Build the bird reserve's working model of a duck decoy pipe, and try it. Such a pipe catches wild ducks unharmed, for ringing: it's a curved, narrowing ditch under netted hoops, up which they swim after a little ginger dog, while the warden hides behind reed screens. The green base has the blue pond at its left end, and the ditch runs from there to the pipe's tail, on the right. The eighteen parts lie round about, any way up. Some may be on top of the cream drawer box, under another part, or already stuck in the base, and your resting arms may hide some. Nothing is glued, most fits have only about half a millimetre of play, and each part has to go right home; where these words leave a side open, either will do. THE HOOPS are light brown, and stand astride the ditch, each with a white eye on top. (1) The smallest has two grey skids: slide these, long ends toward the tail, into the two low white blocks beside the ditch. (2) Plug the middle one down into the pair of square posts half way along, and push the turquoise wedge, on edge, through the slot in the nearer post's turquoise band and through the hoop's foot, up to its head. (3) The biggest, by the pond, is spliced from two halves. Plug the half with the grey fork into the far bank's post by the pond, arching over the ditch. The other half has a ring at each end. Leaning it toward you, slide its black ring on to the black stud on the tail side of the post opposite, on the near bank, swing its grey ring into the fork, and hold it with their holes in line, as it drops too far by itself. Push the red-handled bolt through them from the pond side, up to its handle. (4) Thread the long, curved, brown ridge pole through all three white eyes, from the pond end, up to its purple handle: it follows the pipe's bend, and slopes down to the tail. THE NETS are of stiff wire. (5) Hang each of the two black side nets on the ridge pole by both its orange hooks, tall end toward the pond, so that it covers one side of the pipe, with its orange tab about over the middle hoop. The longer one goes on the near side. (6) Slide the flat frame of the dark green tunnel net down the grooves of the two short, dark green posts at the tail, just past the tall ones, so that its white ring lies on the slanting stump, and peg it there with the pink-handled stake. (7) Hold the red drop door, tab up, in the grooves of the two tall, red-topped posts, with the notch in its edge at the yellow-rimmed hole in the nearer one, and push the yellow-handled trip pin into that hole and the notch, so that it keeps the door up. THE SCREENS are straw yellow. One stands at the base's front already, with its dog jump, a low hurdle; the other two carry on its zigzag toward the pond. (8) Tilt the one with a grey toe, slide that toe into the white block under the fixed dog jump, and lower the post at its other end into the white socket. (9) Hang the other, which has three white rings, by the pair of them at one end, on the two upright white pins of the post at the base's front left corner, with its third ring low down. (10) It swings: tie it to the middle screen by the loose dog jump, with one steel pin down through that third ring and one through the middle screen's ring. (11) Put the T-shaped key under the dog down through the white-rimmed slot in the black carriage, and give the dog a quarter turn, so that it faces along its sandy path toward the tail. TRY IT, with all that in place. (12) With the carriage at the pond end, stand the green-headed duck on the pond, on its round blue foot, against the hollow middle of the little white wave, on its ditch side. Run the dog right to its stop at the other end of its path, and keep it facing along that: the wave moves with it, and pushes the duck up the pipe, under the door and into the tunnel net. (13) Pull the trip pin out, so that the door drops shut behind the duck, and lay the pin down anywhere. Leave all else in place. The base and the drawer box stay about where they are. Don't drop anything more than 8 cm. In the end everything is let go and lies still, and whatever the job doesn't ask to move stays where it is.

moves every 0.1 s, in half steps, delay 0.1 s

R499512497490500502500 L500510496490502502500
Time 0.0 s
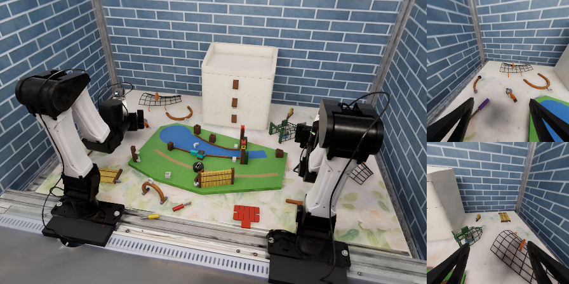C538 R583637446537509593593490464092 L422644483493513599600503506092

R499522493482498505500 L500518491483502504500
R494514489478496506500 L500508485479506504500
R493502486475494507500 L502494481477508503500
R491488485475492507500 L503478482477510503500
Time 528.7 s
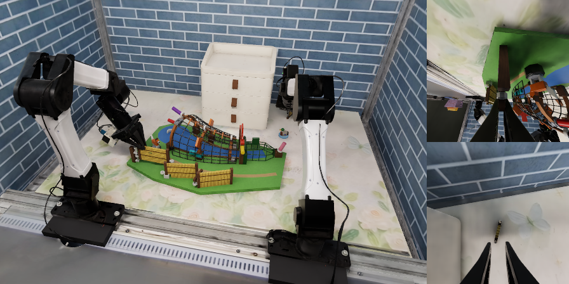C538 R576661515527572564594495466023 L442657441546588486525503597009

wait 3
L499502502501502498492
L497504501500502496492
L497506501
L498508499
L502510496500502500492
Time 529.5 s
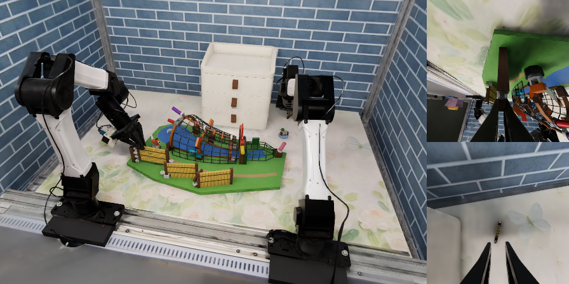C538 R576661515527572564594495466023 L442658442547587485525503597009

L502512496
L502512496
L502510494
L501510494
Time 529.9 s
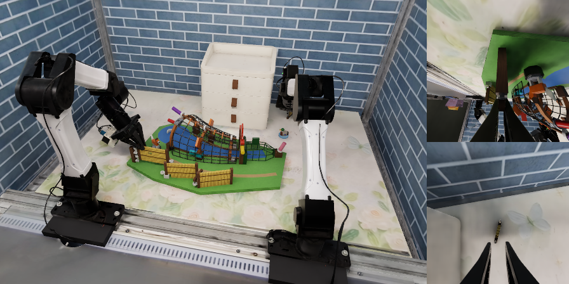C538 R576661515527572564594495466023 L442658442547587486525502597009

L501510494
L501508494
L501506494
L499504497
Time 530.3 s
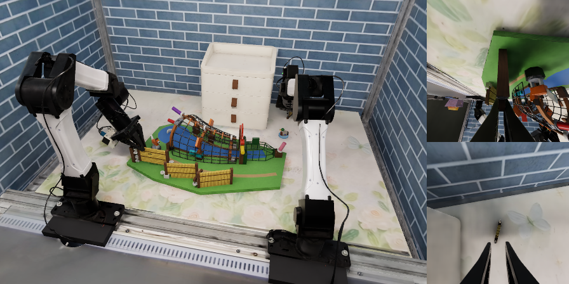C538 R576661515527572564594495466023 L442659442547587486525502597009

hold
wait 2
L498506499
L499512502
L499514502
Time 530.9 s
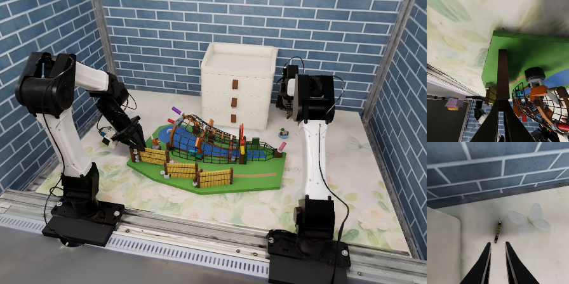C538 R576661515527572564594495466023 L442659442548587486525502597009

L497516501
L497518501
L497516501
L494516499
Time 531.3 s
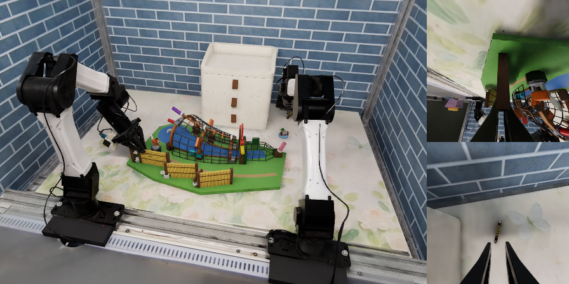C538 R576661515527572564594495466023 L442662442548587486525502597009

L493516497498500506492
L493514497498500506492
L493514495
L491514496
L493514497
L493514497
L493514495
L493514497
L493514497
L493514497
R505512509 L493514497
R511522516 L493514497
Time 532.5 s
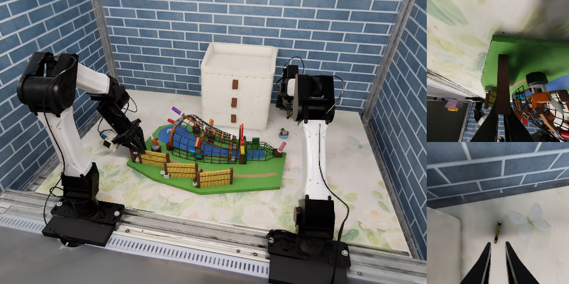C538 R576661516527571564594495466023 L442662442548587486525502597009

R509522515 L493514497
R507526514 L493514497
R511520516 L493514497
R512514518 L493514497
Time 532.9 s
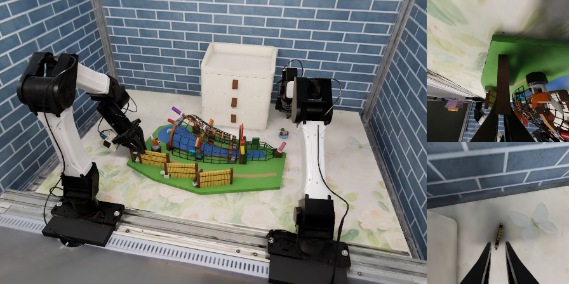C538 R576666518527572564594495466023 L442662442548587486525502597009

R512510512 L493514497
R512512507 L493514495
R509512508499502502500 L493512495
R510514511 L493514495
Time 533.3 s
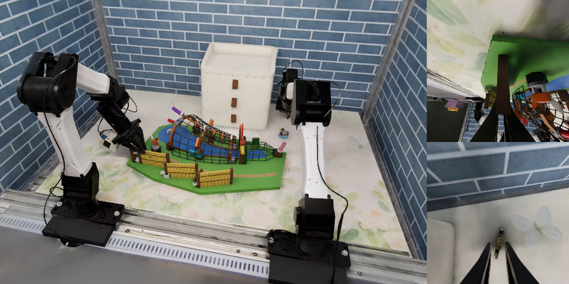C538 R578667521527571565594495466023 L442662442548587486525502597009

R510518511 L493514495
R510518507 L493512495
R508514501 L493514495
R508510497 L493514495
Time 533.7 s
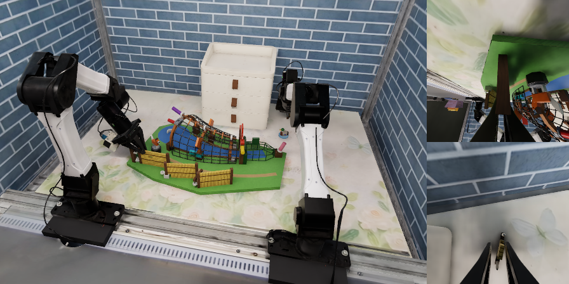C538 R578669523527571565594495466023 L442662442548587486525502597009

R505504498 L493512495
R505502498 L493512495
R505502498 L493512495
L493512495
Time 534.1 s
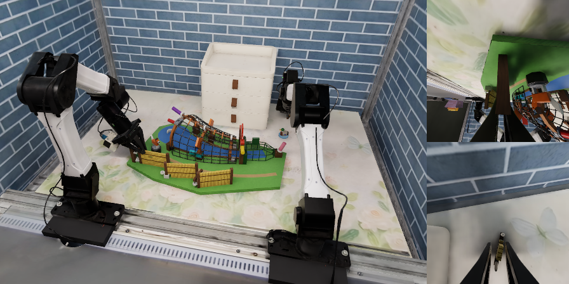C538 R579669522527572564594495466023 L442662442548587486525502597009

L493512495
L493512495
L495512496
R498500499502500501478 L493512495
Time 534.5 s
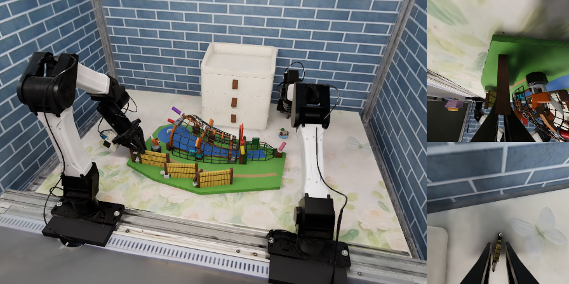C538 R579669522527572564594495465023 L442662442548587486525502597009

R498500499502500501478 L493512495
R498500499502500501492 L493512497
L493512495
L493512495
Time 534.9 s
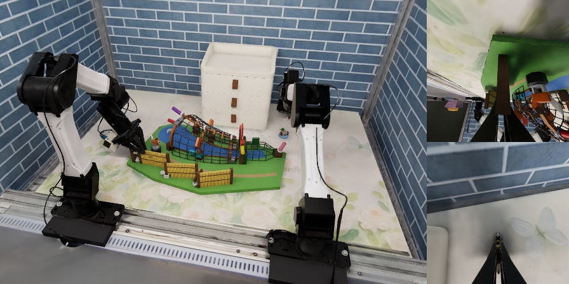C538 R579669522527572564594496466006 L442662442548587486525502597009

L493512495
L493512495
L493512495
R500500496 L493512495
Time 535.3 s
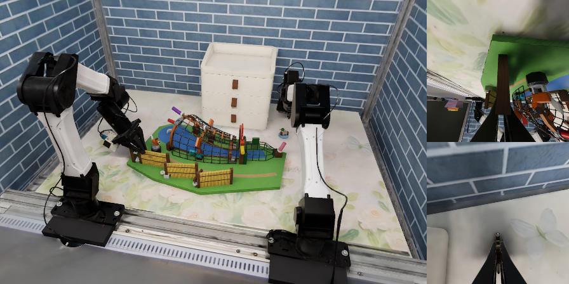C538 R579669523527570566594496466006 L442662442548587486525502597009

R500500496 L493512495
R500500496 L493512495
R500500496 L493512495
R500500496 L493512495
R500500496 L493512495
R500500496 L493512495
R500500496 L493512495
R500500496 L493512495
R500500496 L493512495
R500500496 L493512495
L493512495
L493512495
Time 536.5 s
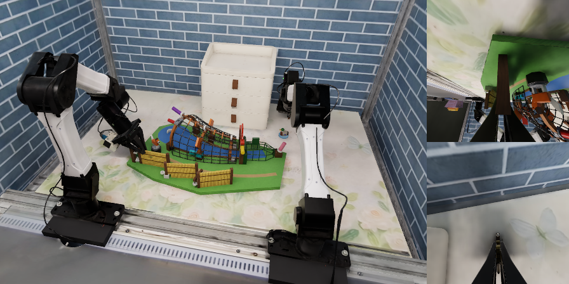C538 R579669522527571565594496465006 L442662442548587486525502597009

L493512495
L495512496
L493512495
R498492495496500500496 L493512495498500506516
R498484488493500501496 L493512497498500506516
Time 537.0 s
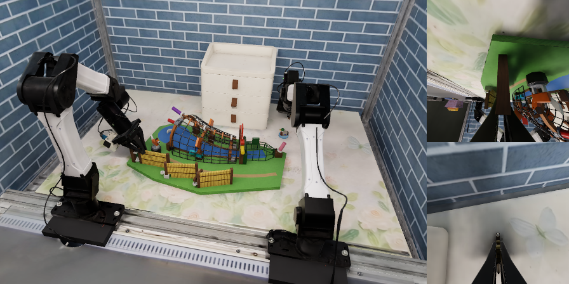C538 R579669522527571565594496465006 L442662442548587486525502597009

R499454487491500500496 L490492493495502502513
R498426488491500500496 L488464497497504497500
R498386495 L480436511505506493540
R497350503506500502496 L471420522511506494540
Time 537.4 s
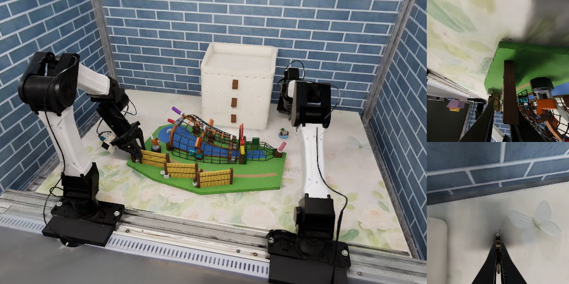C538 R579667518526579556594493466006 L440662440546587483527505596041

R496326500513502506496 L490418554539518491528
R493316491515502506496 L510420578566530489508
R487322470513506514496 L535426585584540488500
R482332457510508522496 L550428591593546486500
